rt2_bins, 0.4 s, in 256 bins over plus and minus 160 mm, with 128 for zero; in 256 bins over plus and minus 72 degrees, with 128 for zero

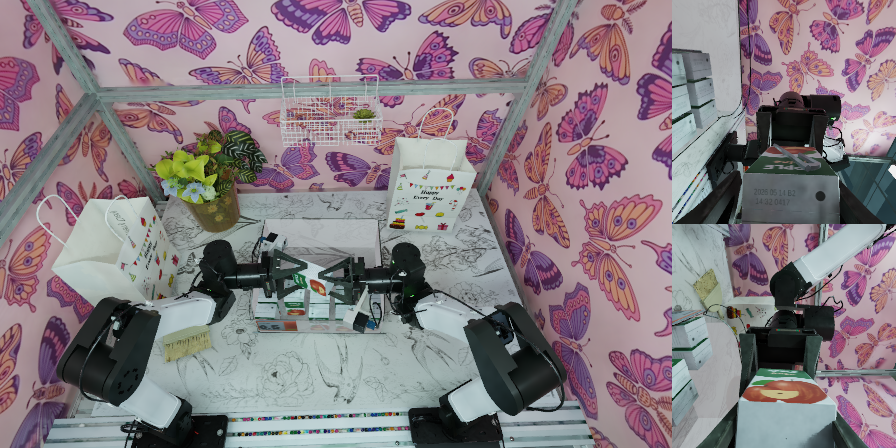R 251 -22 234, 1 100 -2, 3 2 100, 51. L 279 26 226, 2 -100 -2, 4 -2 100, 61. Camera -133 -40 919, 62 -1 -78, -3 -100 -1

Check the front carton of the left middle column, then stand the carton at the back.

0 128 128 129 128 128 128 146 129 129 128 128 128 128 125
